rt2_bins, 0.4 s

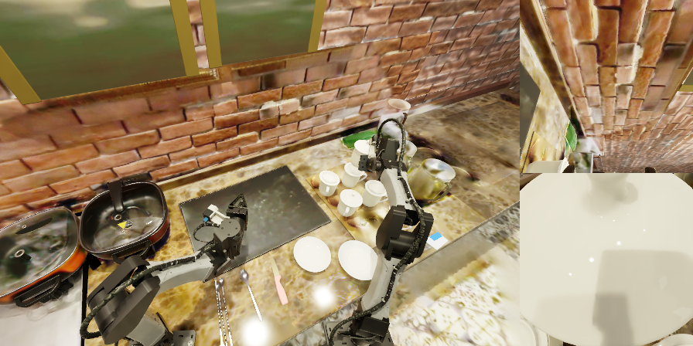R 579 -471 230, 78 -13 -61, -18 -98 -2, 11. L 373 59 253, 99 -16 -2, 2 -1 100, 40. Camera -109 25 900, 69 -4 -72, -4 -100 1

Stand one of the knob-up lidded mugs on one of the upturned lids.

0 137 129 106 129 128 127 255 128 128 128 128 128 128 142
